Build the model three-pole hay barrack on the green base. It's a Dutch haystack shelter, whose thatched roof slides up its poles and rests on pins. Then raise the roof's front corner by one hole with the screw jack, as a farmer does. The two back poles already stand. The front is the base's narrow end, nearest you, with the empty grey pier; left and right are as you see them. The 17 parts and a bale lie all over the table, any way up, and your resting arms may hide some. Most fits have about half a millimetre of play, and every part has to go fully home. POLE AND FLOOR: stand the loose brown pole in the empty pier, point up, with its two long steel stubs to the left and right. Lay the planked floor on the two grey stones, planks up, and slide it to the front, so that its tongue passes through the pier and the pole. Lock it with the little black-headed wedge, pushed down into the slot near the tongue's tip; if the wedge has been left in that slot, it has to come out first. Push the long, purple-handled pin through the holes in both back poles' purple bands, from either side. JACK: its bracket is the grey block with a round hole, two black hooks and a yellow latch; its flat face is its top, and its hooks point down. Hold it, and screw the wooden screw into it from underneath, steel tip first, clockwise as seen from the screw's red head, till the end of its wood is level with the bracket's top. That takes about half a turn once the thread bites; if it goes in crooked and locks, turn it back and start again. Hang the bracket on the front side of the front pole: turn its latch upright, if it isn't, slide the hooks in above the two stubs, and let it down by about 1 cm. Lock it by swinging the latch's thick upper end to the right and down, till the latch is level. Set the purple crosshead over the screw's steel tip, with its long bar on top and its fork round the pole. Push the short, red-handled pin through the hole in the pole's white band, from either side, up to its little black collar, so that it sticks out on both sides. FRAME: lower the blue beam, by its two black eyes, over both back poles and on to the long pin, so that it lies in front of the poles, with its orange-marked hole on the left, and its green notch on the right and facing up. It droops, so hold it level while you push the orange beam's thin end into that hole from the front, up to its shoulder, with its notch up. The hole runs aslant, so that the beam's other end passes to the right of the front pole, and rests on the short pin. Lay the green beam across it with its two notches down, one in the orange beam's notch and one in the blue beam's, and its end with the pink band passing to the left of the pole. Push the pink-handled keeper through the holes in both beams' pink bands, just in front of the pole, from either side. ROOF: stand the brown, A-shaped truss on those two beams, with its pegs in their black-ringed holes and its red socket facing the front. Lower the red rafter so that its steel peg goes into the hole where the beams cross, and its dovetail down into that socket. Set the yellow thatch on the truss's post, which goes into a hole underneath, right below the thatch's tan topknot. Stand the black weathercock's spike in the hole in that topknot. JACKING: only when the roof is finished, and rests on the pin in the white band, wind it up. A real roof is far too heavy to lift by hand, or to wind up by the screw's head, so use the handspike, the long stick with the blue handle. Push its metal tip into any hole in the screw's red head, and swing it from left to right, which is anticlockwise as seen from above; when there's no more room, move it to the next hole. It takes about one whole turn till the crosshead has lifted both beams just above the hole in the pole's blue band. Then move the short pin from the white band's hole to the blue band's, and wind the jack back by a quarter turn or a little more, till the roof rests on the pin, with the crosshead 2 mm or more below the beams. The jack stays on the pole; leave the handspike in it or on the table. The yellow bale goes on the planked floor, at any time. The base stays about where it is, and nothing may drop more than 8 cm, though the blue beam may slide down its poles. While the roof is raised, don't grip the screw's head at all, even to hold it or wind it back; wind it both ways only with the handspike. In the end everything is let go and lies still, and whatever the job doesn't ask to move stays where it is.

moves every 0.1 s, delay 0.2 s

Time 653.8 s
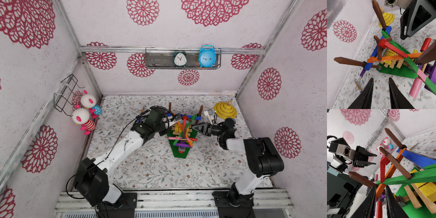C552 R543678359401501515511576564021 L514671365554562556538542417033

R514474533515520498525 L447518487478475500500
R522450541523527497513 L424517480474465498500
R528435542528530497500 L410511476475460497500
R532427536528531497500 L408509466476458495500
R535428531527531497500 L411512460476457495500
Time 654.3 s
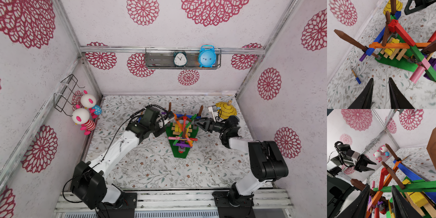C552 R547669366405498530522563574045 L500674363543571556555529422033

R536430524524530498500 L417516453477457494500
R538429519523530498500 L421517449478457494500
R541430513522532498500 L433515450482462494500
R544431508521534498500 L443511454486467495500
R548439510517535498500 L461511463489475496500
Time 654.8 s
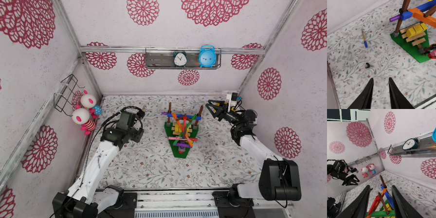C552 R559638374420482557551530581045 L466674351519581555590508457033

R552447515514535498500 L473511470491482497500
R552484537502532498500 L484511479493488498500
R549519556491528498500 L487510484495491498500
R546549567482525499500 L491508488497494499500
R545566571478524499500 L493506490497496499500
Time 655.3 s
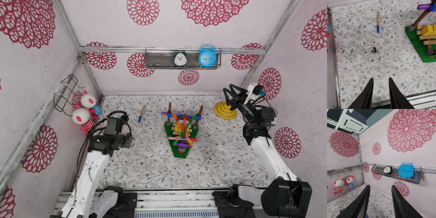C552 R575614378444468577579507561045 L454675341509585552598501482033

R545569563478523498500 L496506492498497500500
R545565556480522496500 L497506493498497500500
R546564549481521495500 L497505493498498500500
R546567545480520494500 L497505493
R546572539479519494500 L498504494
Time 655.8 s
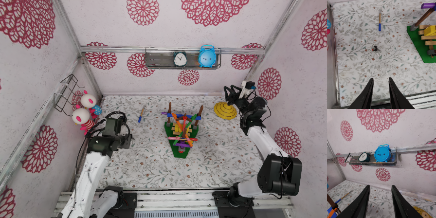C552 R590638402466491594592515535045 L452675340508585551599501484033

R545575535479519493500 L498503496
R545578529479518492500 L498502498
R544580525478517492500
R543580520478516492500
R542579516479515492500
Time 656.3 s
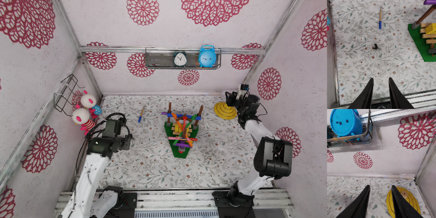C552 R606665416486517598599512512045 L452677338507586550599500485033

R537571511481512493500
R531564508483510494500
R523547505487508496500
R517534503491506497500
R511523503494504498500
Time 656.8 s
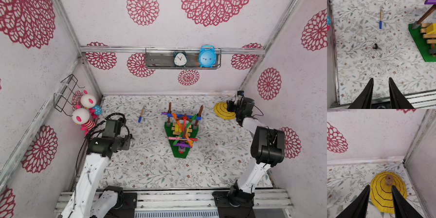C552 R620692421502541591600504496045 L452677338507586550599501486033

R509518504496503499500
R506514504497503500500
R504513503497502500500
R504511502497502501500
R504511502498502501500
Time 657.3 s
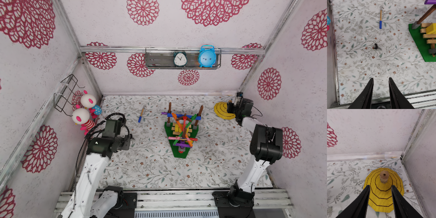C552 R623697421506545589600501493045 L452677338507586550599501486033

R503511502498502501500
R503511502498502501500
R502509502
R502505501
hold
